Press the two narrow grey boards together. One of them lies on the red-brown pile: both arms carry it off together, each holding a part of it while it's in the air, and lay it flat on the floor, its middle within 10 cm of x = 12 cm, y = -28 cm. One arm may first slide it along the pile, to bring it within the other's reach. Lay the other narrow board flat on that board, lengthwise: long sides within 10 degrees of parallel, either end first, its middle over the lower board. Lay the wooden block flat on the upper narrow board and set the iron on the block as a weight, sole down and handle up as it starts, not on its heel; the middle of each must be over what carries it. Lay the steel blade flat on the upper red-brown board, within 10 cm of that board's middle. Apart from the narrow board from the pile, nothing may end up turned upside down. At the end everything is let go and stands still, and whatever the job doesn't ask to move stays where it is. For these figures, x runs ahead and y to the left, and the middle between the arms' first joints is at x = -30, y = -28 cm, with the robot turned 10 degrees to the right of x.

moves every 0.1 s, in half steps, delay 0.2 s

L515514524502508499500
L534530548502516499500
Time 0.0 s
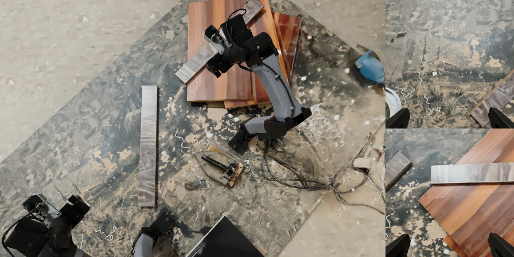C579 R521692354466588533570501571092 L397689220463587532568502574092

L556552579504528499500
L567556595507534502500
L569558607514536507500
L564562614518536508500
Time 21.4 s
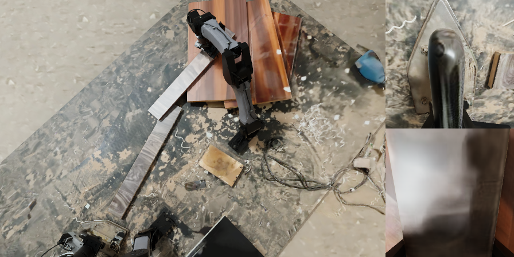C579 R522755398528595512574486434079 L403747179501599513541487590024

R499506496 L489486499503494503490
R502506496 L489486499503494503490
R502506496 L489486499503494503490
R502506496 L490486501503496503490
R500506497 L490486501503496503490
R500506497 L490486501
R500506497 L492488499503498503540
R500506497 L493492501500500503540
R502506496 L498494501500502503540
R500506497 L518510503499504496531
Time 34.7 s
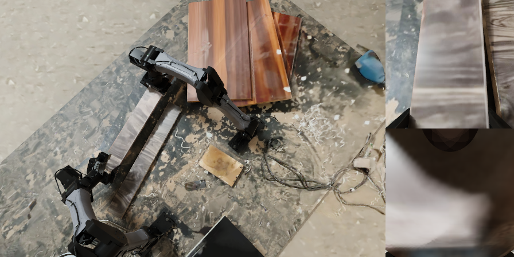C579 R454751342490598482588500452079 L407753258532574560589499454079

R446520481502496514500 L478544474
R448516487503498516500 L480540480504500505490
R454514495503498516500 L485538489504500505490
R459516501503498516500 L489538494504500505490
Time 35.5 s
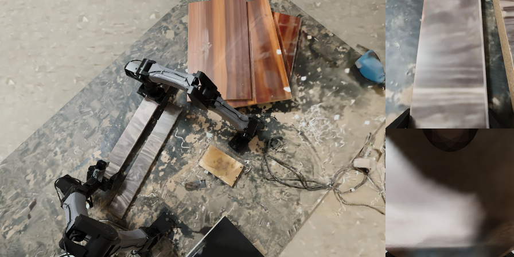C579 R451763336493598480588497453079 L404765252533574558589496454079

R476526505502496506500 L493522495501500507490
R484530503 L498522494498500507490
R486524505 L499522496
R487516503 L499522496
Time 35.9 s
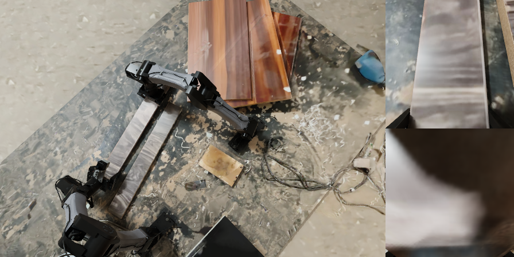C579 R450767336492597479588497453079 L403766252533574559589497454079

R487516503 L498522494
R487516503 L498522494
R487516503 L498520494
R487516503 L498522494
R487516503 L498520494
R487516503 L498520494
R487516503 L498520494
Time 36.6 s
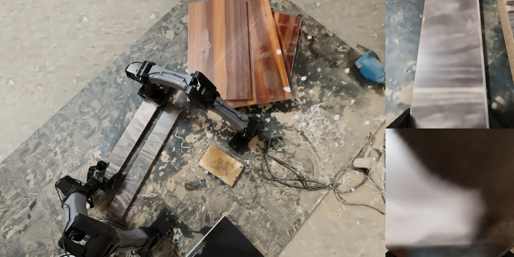C579 R450767336492597479588497453079 L403766252532574559589498454079

R487516503 L498520494
R486494505504498507507 L498520494
R482472507505500509500 L496520493
R482458507505500512514 L498520494
R481446509506500513505 L498520494
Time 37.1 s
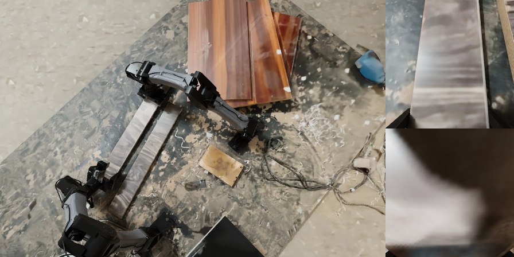C579 R450767337492597479588497453079 L403766252532574559589498454079

R479440516510500515505 L501518492
R476434524516500518500 L502518490494498500490
R474416525518498521506 L502518490494498500490
R470402529521498524500 L502518490494498500490
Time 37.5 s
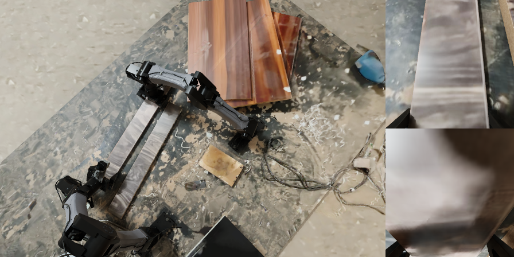C579 R450766334491596475588495453088 L402766252531574560588501453079

R476390521525494526500 L496500498497498503507
R481384511525488526500 L491484505501498504500
R498388483528470526500 L487472509502498506514
R514400458529456525500 L482462513504498507505
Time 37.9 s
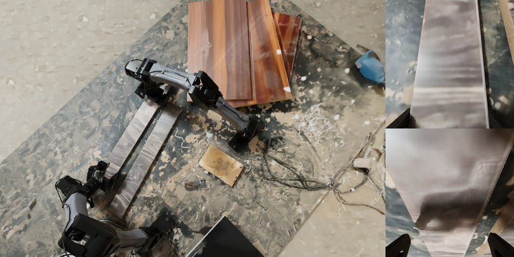C579 R449756333486596476588501453091 L402766252531574560588501453079

R529426430534436526500 L482460513505498509505
R525442420536422532500 L484458512505498509500
R517456419540414540500 L484450512506498510506
R507460425541410544500 L479438513509498513505
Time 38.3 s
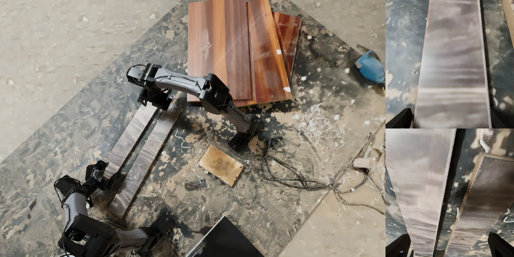C579 R460747317491596474597503478091 L401765253530573561588503453087

R499466429541408547500 L482414516510498518500
R498468430541408547500 L486398517511498519500
R499472429541408547500 L511388522510498518500
R498476428539408548500 L539388527508498512500
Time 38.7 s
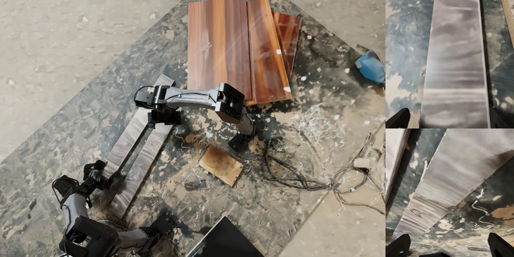C579 R470746296494596474596513523091 L399759255526573564588509454091

R498478425536408548500 L586410534502496506500
R497482423534410548500 L617436534496494498500
R497484420532410546500 L641476534490490495500
R496486416529410546500 L638496539490486498500
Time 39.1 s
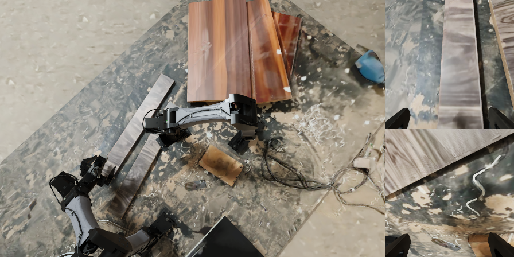C579 R483747275498597478569517570091 L413745262525571566586516451091

R495488409527410546500 L625520537489482499500
R497490405524412546500 L605530536490478501500
R499494398521414545500 L572532530493476504500
R499496392518416545500 L549530526497476505500
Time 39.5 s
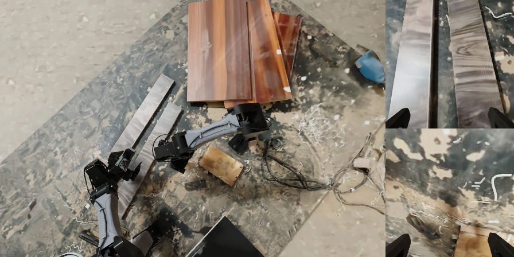C579 R493750259503598482533516593091 L437751266529575559585508448091

R493500395514428543500 L514510522502478509500
R489508399510440539500 L493498519505482509500
R476514418509460535500 L481490514507486508500
R466518431508476533500 L482490510505488506500
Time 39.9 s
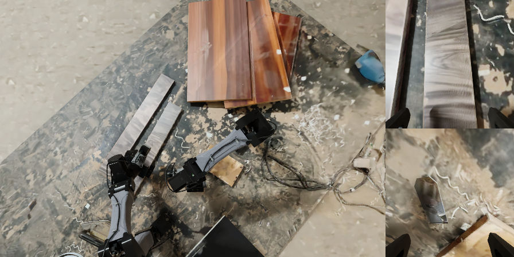C579 R505752241504599487492513599091 L445756268526577558588507452091

R445504452503488534500 L487492506502492506500
R433490466499496535500 L487494503502492506500
R424484476496500535500 L491494502502494506500
R422482478496502535500 L494492502
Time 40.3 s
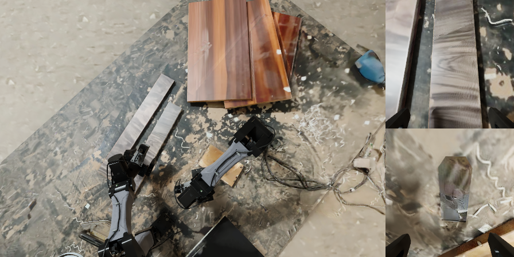C579 R510756235506599492480509598091 L444755269523577560589508455091

R423482479495502534500 L497490503
R425482478496502532500 L500488503
R432484480497500530500 L503490503
R444488485498500525500 L504492502
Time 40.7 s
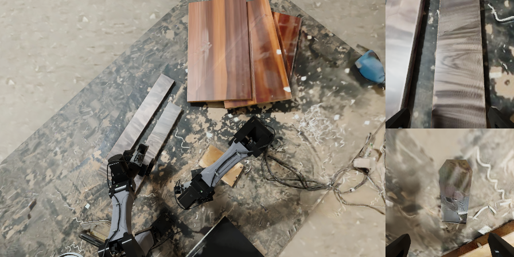C579 R508756234502600491480509598091 L443755269520577560590509458091

R464494495500500518500 L503498500
R479498500501500510500
R489500499
R496500501
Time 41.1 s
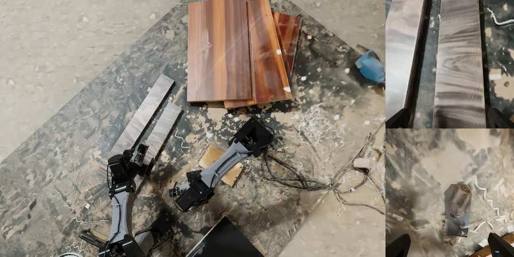C579 R502754232492599490479508598091 L443754269520577561590510457091

hold
hold
hold
hold
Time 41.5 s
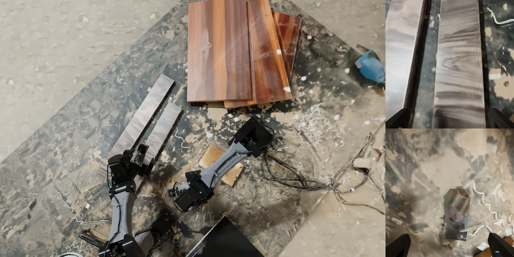C579 R501755232491599491479507597091 L443754269520577561590510457091

hold
R503512500502500496470 L503512497496500498500
R504526502506502492470 L506524492492500497500
R507542505509502489485 L508544488486500493500
R509550508512502487500 L510562484479500491500
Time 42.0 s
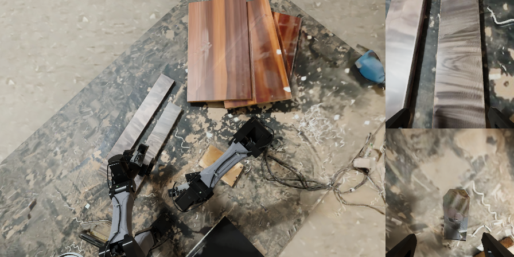C579 R501757232493599492479506598062 L443755269520577561590510457091

R512548511512502487500 L511574480475500490500
R511544509511502488500 L513576475474500488500
R511536509509502489500 L513562478478500490500
R511532509508502491500 L511552482482500492500
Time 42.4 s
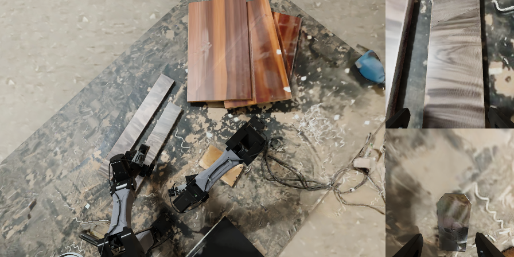C579 R502764233499600498479502598062 L444762267523581554590504457091

R511528509508502491500 L507542486485502492500
R512528511508502491500 L502540487486502493500
R513532512508502491500 L502534490486502493500
R519542515511502488500 L502536487486500493500
